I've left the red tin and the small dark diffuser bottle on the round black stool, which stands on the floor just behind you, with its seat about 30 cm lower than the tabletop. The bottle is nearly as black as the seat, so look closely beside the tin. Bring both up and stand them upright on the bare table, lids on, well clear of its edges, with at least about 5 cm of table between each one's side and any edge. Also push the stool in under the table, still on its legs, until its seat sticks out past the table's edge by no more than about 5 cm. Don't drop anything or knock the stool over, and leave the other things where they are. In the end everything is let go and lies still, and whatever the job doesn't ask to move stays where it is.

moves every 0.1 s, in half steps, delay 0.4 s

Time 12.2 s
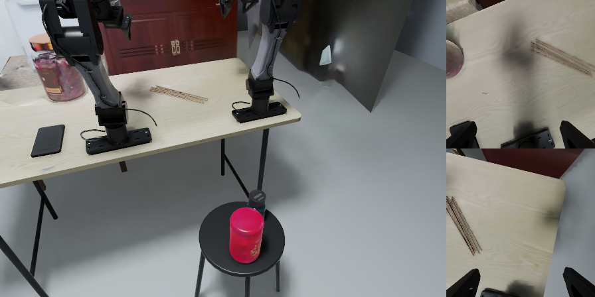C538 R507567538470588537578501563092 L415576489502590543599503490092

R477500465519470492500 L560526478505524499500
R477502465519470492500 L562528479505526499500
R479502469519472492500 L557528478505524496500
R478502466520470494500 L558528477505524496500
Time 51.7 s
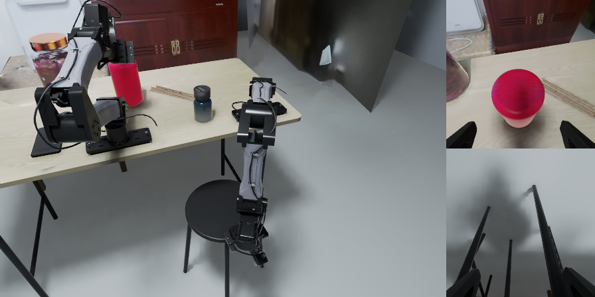C538 R517721397501599513410507457091 L411588489489548587599502511092

R452478642542496516500
R453476644542494516500
R450476652545494515500
R458474636541494513500
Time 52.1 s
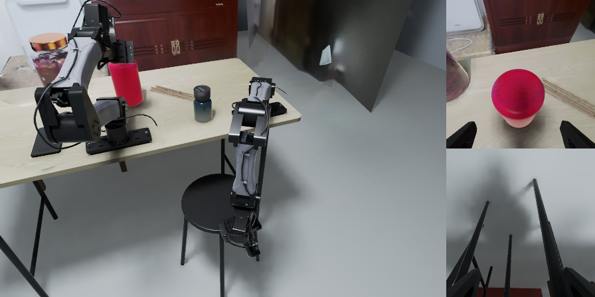C538 R512722407499598520409507459091 L411588489489548587599502511092

R457474642543494514500
R458474643543494514500
R456474651544492512500
R455474657546492513500
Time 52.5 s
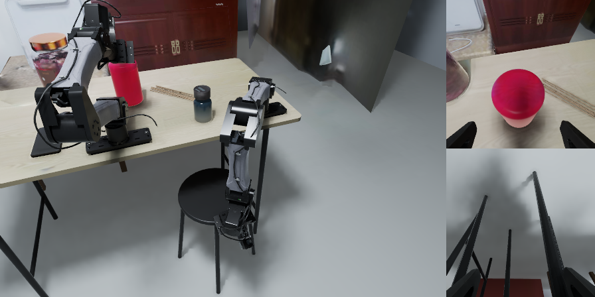C538 R507722416495597525409506460091 L411588489489548587599502511092

R466474638544492512500
R470474636544490512500
R475476630543490510500
R476478633541490509500
